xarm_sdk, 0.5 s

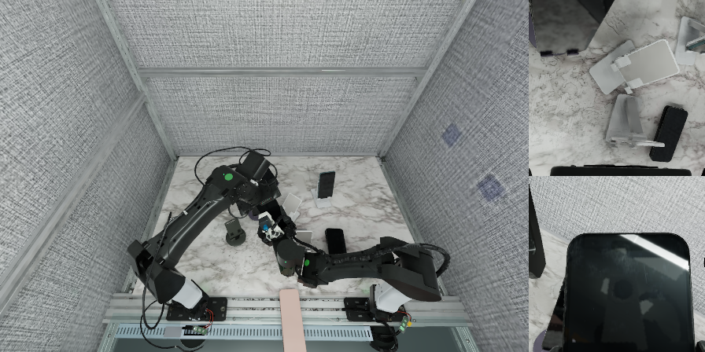R 249 46 214, 97 25 -3, 24 -87 43, 71. L 278 76 258, 35 -32 -88, 25 -87 42, 97. Camera -127 67 876, 64 1 -77, 0 -100 -1
right.set_servo_cartesian([249.1, 45.9, 214.2, 94.6, -64.3, 100.1])
right.set_gripper_position(615)
left.set_servo_cartesian([278.3, 75.5, 258.0, 154.3, -12.9, 22.4])
left.set_gripper_position(842)

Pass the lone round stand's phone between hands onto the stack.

right.set_servo_cartesian([243.0, 34.1, 213.8, 92.6, -66.9, 101.8])
right.set_gripper_position(259)
left.set_servo_cartesian([291.5, 103.7, 283.3, 155.2, -14.2, 20.8])
left.set_gripper_position(848)
